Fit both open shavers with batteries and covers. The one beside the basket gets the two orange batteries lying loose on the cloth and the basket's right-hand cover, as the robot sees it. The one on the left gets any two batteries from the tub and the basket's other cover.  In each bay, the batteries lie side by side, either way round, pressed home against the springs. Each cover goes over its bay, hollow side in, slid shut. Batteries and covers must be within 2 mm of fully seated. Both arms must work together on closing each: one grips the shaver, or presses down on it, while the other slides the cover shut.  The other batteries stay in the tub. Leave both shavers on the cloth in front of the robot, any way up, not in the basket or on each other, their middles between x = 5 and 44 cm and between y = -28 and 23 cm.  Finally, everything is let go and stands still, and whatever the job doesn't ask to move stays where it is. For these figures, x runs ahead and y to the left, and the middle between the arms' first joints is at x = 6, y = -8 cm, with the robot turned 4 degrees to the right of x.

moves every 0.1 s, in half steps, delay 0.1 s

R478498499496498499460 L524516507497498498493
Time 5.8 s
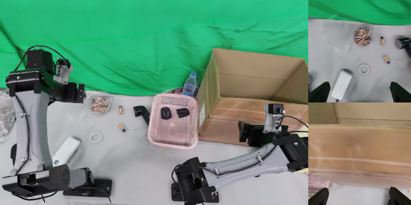C557 R594642326503552585600501496092 L426645352505588547600495499092

R457498499491496499460 L548532515493494495493
R437496499487494501460 L568546522490492493500
R438494498489494502473 L548534522493488495500
R436494494488496504483 L543534526495482497500
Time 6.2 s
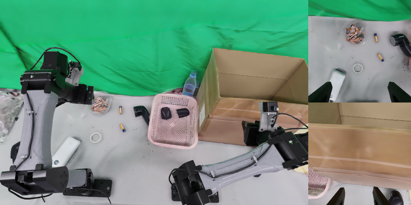C557 R590642327502555583600497500037 L435650353509590542600492496086

R434496492485498507500 L546536528495480497500
R424494493484498506500 L560546530493480495500
R437492489487500505500 L545536527496480495500
R440490487487502505500 L542536527496478495500
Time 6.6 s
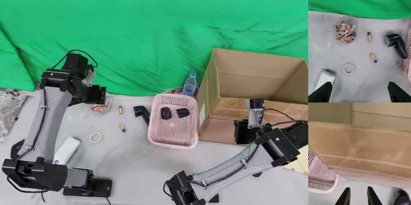C557 R581643328497560580600498505027 L445656355510592538599490500086

R439488489487502505500 L548536529496478495500
R431488490485500504500 L561544531493480495500
R443486487489504502500 L547538526495484497500
R447488484487506501500 L545540527495482497500
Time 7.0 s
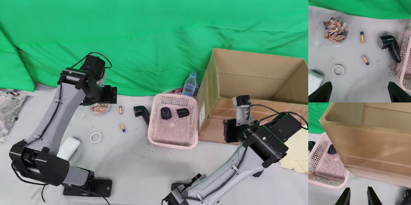C557 R571642328493565575599499511027 L454662359510593534599487506086

R449490486486506502500 L549538528495480497500
R442492488484504501500 L562546530493482495500
R460490487489510502500 L549538525495484497500
R465496487488512499500 L547536526495482497500
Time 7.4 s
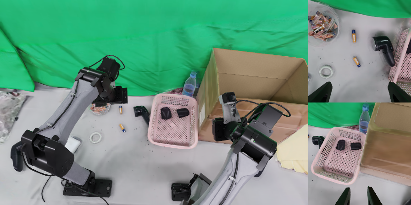C557 R560643328488571570599500517027 L463669361511595530598485511086

R466498493488514499500 L552536527496482495500
R457502499490510497500 L565544529493482495500
R476496500495514497500 L554532528496486495500
R483508510496518495500 L554526531499484494500
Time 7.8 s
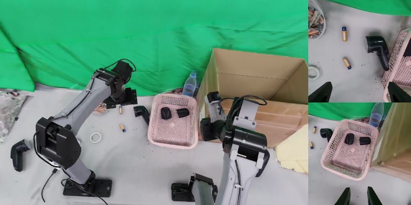C557 R550645328484577562598502522027 L472678364511596525597485517086

R479522519495518494500 L559522535500484493500
R463536528493512495500 L572530537497484490500
R481524523498516496500 L554524528499486492500
R488528531498518496500 L539528525500488493500
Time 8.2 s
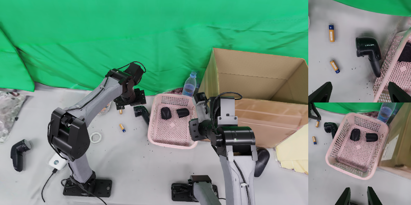C557 R542650328484581556597502525027 L480684367511597522596484522086

R481538540496514495500 L531526522502490494500
R470552542493510495500 L532536520501494496500
R476540537498510496500 L527536514
R482528536501512498500 L519536511
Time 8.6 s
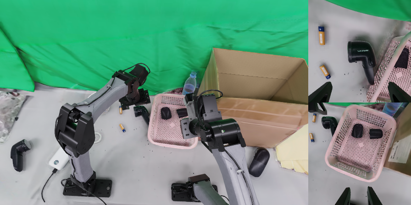C557 R537658331486585550597502524027 L485689370512597523595482525086

R486520534504510498500 L511534508
R484518530504508498500 L507536505
R486520527502506497500 L506538502
R488516523502506497500 L506534502
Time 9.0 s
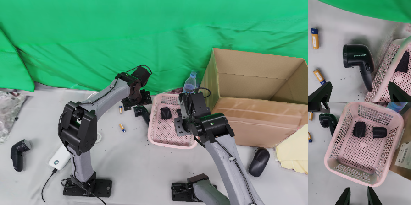C557 R534663335487587547597502523027 L486692372512596524595482525086

R492512521502506497500 L506528502
R493510520504506498500 L504526501
R494510518504506498500 L503526500
R494512515502506497500 L503526500
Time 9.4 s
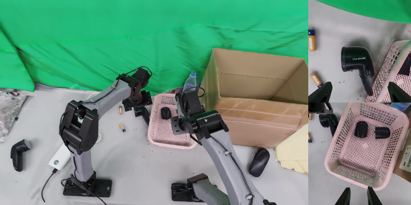C557 R531666336487588546597502524027 L486695373513596524595481525086

R494512515502506497500 L503526500
R497508515502506497500 L502524497
R501504513504506498500 L501520496
R503500510504506498500 L501518496496496499500
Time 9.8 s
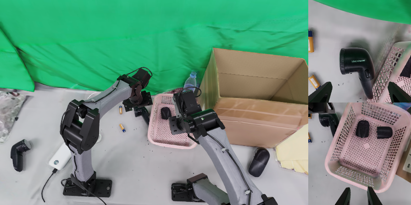C557 R530668337488588545597502524027 L487696373513596524595481525086

R504498508504506498500 L501516496496496499500
R504498508504506498500 L501516496496496499500
R504498508504506498500 L500514493494496501500
R504498508504504498500 L501512496
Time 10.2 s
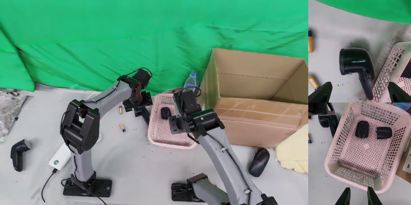C557 R530668338488588546597501523027 L487697373513596524595481526086

R504500505 L501510496
L501504496
L501500496
L501498496
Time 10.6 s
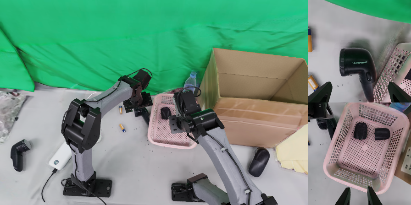C557 R530667338489588547598500521027 L487699373512597523594482528086

L501500496
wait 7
L500516497497500508500
L501534496492498514500
L501544498492498514500
L497540505496496512500
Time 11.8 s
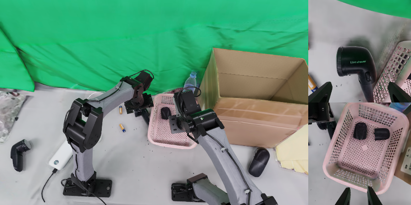C557 R531668338490588547598500521027 L488702372511597520595484527086

L491524516504496508500
L489518522507496507500
L487526522505496506500
L488532523507496505500
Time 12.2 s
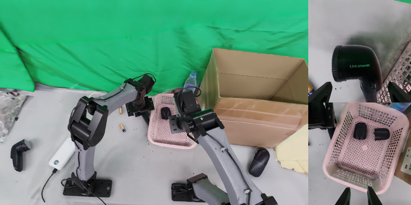C557 R531668338490588547598500521027 L488707371508598517595488528086

L489526522507496505500
L494522523508496503500
L496520527508498503500
L497524525509498501500
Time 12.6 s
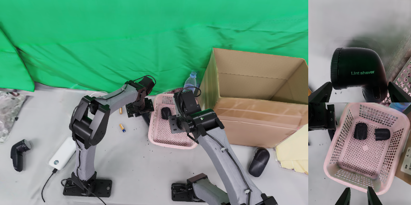C557 R531668338490588547598500521027 L488709371506598516595489528086

L499528526507498500500
L500530524507498500500
L500530524506498502500
L501528523506498502500
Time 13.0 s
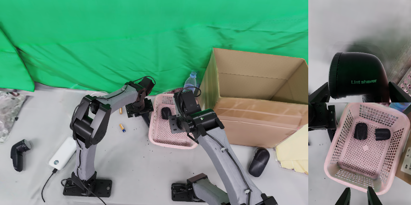C557 R531668338490588547598500521027 L487712372506598517595489529085

L500522520
L502518518
L503514517
L503514517
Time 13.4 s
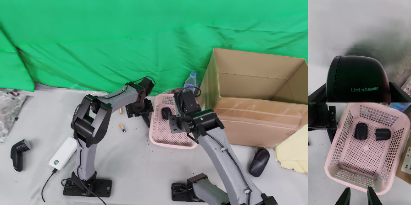C557 R531668338490588547598500521027 L487713372505598517595490529085

L503514517
L503514517
L504508512
L504504508
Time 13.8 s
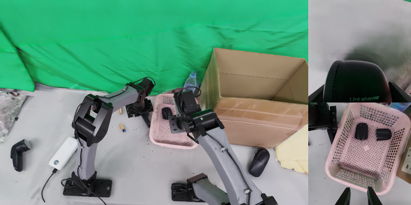C557 R531668338490588547598500521027 L486715374504598519595490530085

L503500502
hold
hold
hold
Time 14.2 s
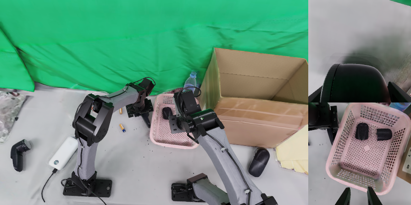C557 R531668338490588547598500521027 L487715374505598520595490530085

hold
L502498501501500498460
L502498501501500498460
L500496497498500499460
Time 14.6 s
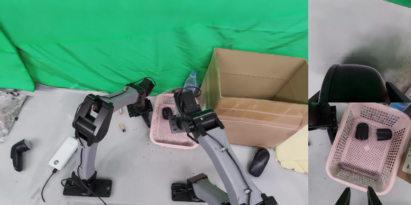C557 R531668338490588547598500521027 L487715375505598520595489530077

L500496497498500499460
L498496499498500499460
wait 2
L491494499
L483490500
L464478502501500498490
L449464503502500497490
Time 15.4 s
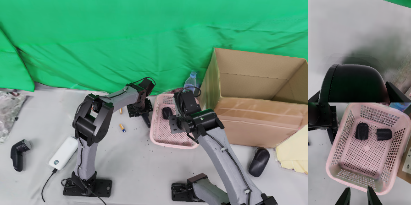C557 R531668338490588547598500521027 L487715375505598520595489530077

L439438503508498486490
L439412506515496479490
L457398506519498474490
L474382513528500468490
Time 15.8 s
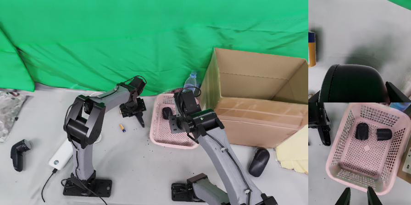C557 R531668338490588547598500521027 L478712374509598520593485533077

L480380515530502465490
L477394511526500470490
L466400513527496465490
L459406513531494460490
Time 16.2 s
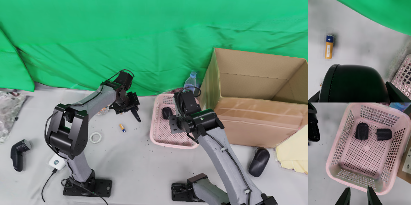C557 R531668338490588547598500521027 L473699374521593530589469534077

R475506504498496499500 L447420509530490455490
R451514510497492498500 L446428511532486452490
R427522517494488498500 L457436516532488454490
R421526528495490497500 L466442517532490459490
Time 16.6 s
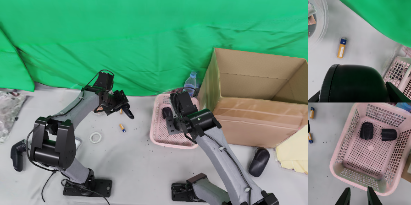C557 R526669337487589545596501527027 L462694372534586539577451541077

R418522535498492496500 L471440521535492461490
R441504534 L484440523531494470490
R439498538506498502500 L482438522533494472490
R432496540506496502500 L477438523534494470490
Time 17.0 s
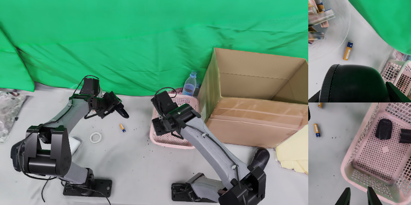C557 R514676338486592537594500535027 L456694372542578547566438543077

R414502542504492501500 L463440518534492466490
R433502536504494501500 L472440519531494473490
R433502536504496501500 L476438520534496473490
R428502535504494501500 L476434520537498472490
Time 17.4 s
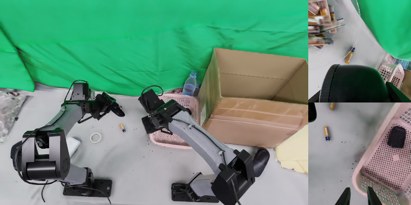C557 R504678341484592535591500541027 L450695372547570554555429544077

R411508539503490500500 L463436518539494469490
R431508532503494500500 L473436517536496477490
R434510531501494498500 L476434517539500476490
R426510531501492498500 L471430516542500476490
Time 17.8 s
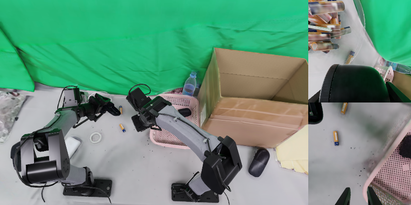C557 R493681344483593532588500547027 L445695372551560561543420543077

R410518534500488500500 L458432514544498473490
R412538531498488499500 L451434514548498470490
R419550528498490499500 L451432514551500470490
R431544525500492500500 L458436514547504475490
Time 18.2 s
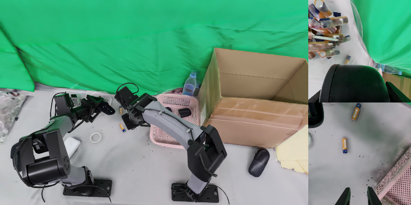C557 R482686347483594530586500552027 L437693372554545571528411536077

R437550524 L457440511549508476490
R444554524504498505500 L460440508551510480490
R448556524504500505500 L459442505552510483490
R461544517 L475440504543512491490
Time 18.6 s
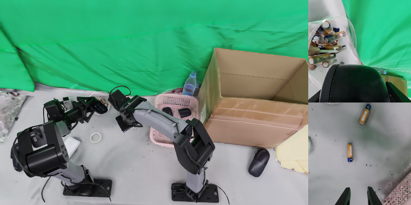C557 R475693350482594529584500554027 L429693373556527578513404524077

R470548511 L480436503543514499490
R475550507 L483438500540514502490
R479554505 L480452498536512501490
R482556502 L481460496530510502490
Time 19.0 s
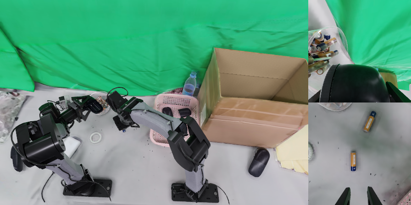C557 R471697352480593531584500555027 L426690374559514579507401511077

R484550501 L485460494529510504490
R486544502 L485460494528510505490
R486544502 L485464494525508506490
R487544501 L485468494523508506490
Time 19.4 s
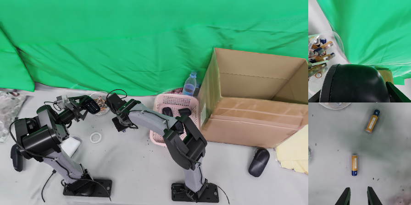C557 R470701353479593531584501555027 L423689374561506579505400504077

R488546499 L485468494523506506490
R490542497 L486468495521506508490
R492536497 L490468497519504508490
R494532498 L492468497517504510490
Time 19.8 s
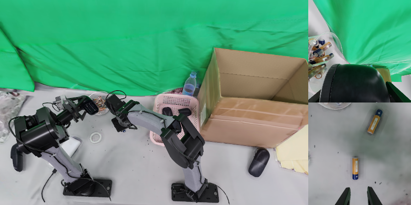C557 R468703353479593531584501555027 L422688374563502578503400500077

R497530498 L491472499515502510490
R498530496496502495500 L491476499513502509490
R498526496 L491478499511500508490
R500514497 L493478500511500508490
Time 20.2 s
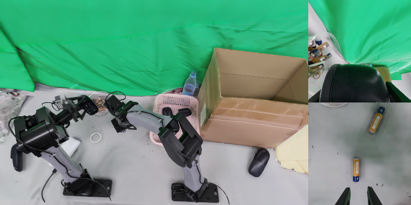C557 R468706353480593530584501554027 L422687373563501577504400498077

R500504500 L493482503510500507490
L496484502507500505490
L496488502
L498490503
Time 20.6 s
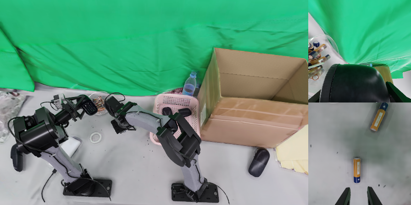C557 R468707352481594529584501554027 L421686373564500577506400494077

L498492503
L499494502
L499494502
hold
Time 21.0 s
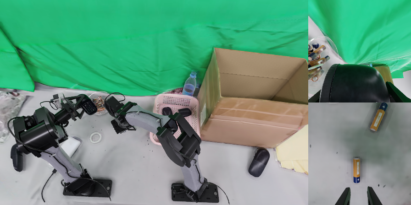C557 R468707353481594529584500554027 L421685374564499577507400493077

hold
hold
hold
hold
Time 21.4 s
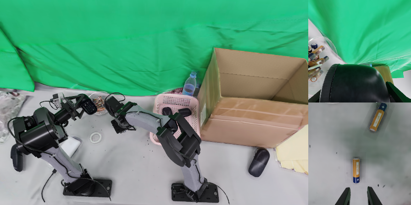C557 R468707353481594530584500554027 L421684373564499577507401493077

R496512502
R494522505
R490532507500498500500
R488536506
R488536506
R488532506
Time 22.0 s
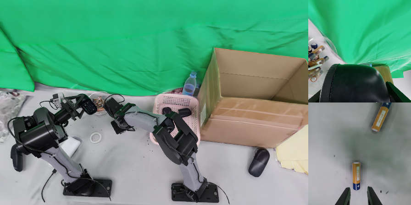C557 R467711353482594529584500554027 L421684373564499577507401493077

R490522507
R494518508
R496514509
R497516510
